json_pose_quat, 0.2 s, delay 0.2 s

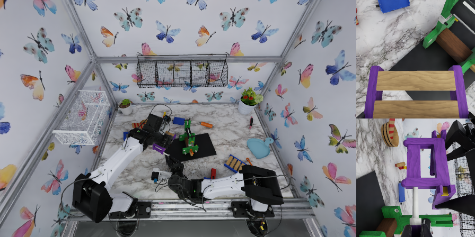R 202 105 166, 92 35 -19, 24 -13 96, 10. L 311 137 189, 49 -31 -82, -52 -86 2, 83. Camera -117 68 881, 63 0 -78, -1 -100 0
{"right": {"position": [0.202, 0.105, 0.166], "rotation": [0.306, 0.501, 0.585, 0.560], "gripper": 0.010}, "left": {"position": [0.311, 0.137, 0.189], "rotation": [0.091, 0.919, -0.253, 0.289], "gripper": 0.083}}

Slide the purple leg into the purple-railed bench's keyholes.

{"right": {"position": [0.202, 0.108, 0.168], "rotation": [0.350, 0.461, 0.584, 0.569], "gripper": 0.000}, "left": {"position": [0.310, 0.138, 0.188], "rotation": [0.092, 0.919, -0.255, 0.286], "gripper": 0.042}}
